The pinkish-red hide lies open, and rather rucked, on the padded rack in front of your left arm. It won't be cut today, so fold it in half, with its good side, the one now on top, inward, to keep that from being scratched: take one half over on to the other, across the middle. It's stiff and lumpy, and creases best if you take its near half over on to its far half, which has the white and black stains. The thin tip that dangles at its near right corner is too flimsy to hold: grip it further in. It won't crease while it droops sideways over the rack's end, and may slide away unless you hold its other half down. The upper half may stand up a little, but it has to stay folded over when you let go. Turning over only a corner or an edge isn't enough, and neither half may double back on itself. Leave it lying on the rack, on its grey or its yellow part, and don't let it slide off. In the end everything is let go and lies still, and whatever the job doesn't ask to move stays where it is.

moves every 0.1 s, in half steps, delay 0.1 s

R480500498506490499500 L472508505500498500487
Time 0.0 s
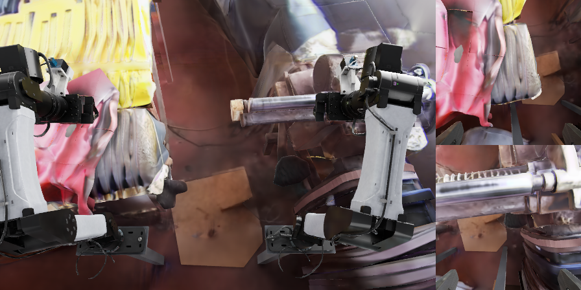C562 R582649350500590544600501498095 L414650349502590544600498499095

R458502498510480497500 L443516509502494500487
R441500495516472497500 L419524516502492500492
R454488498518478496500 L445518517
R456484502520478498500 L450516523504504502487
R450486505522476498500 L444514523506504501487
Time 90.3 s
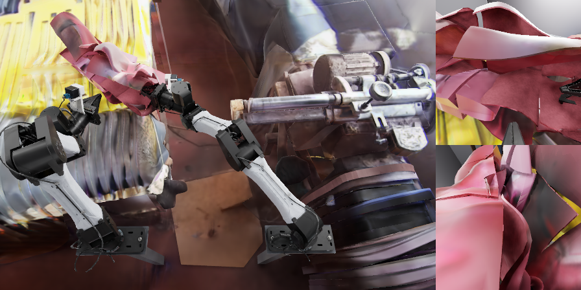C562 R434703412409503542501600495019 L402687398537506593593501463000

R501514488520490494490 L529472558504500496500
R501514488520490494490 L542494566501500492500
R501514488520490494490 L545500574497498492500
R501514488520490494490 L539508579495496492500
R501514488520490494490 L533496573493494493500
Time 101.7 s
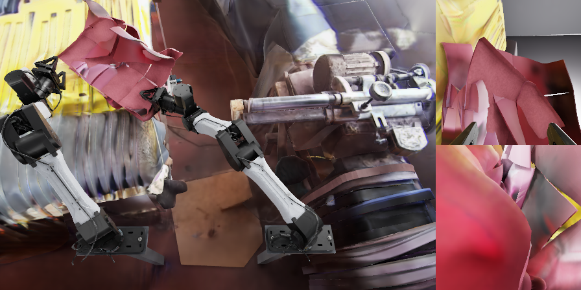C562 R434706410407502537505600506020 L358690432513514598506401513066

R498488504494502505490 L490528517501502494500
R500488504494502505490 L490528517501502494500
R500488504494502505490 L493526513
R500488504494502505490 L497524510
R500488504494502505490 L499522508
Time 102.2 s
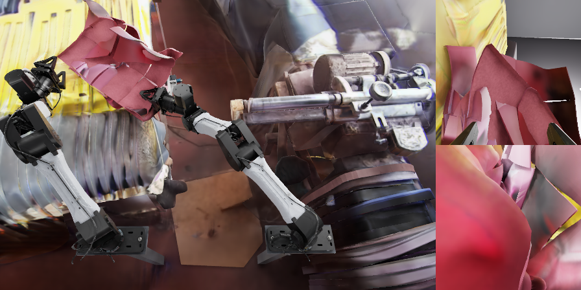C562 R434706410407502537505600506020 L356691433513514598502401514066

R500488504494502505490 L499520508
R498488504494502505490 L501518506
R500488504494502505490 L501520506
R500488504494502505490 L500516504
R500488504494502505490 L500506504
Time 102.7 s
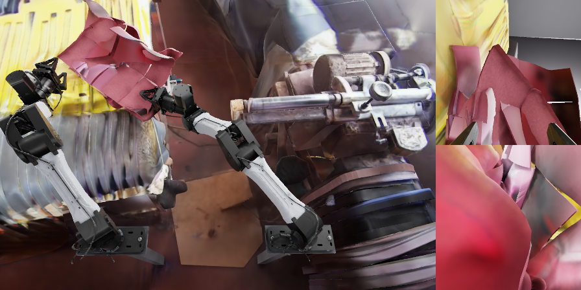C562 R434706410407502537505600506020 L356694434514515598500401515066

R500490504494502505490 L500490502506502503500
R500490504494502505490 L500482502506500503500
R500490504494502505490 L498484502
R500488504494502505490 L500492500
R500488504494502505490
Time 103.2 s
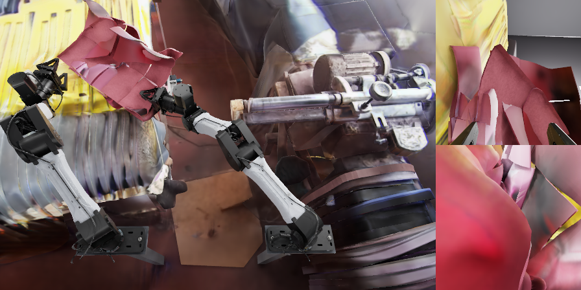C562 R434706410407502536505600506020 L356695434515513598502401513066

R500488504494502505490
R500488504494502505490
R500490504494502505490
R500488504494502505490 L518512478496510500515
R500488504494502505490 L536524456492522503515
R500488504494502505490 L536524458492522503509
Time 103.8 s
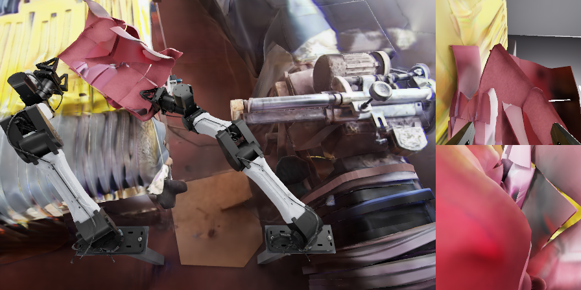C562 R434706410407502536505600506020 L358698433517515597501401515081

R500490504494502505490 L546512454494526505507
R500488504494502505490 L554496455497530508507
R500488504494502505490 L549490463497526508500
R498488504494502505490 L551494465497526508500
R500488504494502505490 L547500467497524506500
